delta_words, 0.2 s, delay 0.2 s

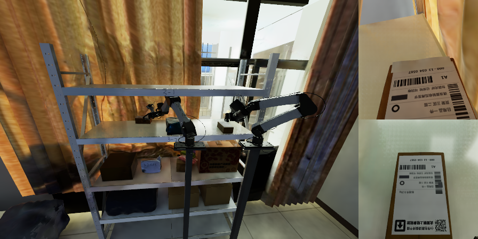R 417 325 948, -9 58 81, 99 2 10, 91. L -334 388 1192, -97 24 -1, 2 13 99, 92. Camera 449, 0 33 95, 100 -1 0

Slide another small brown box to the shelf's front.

R right 0 tipaway 0 open 1 L right 4 down 23 tipaway 6 ccw 1 tipright 3 open 1
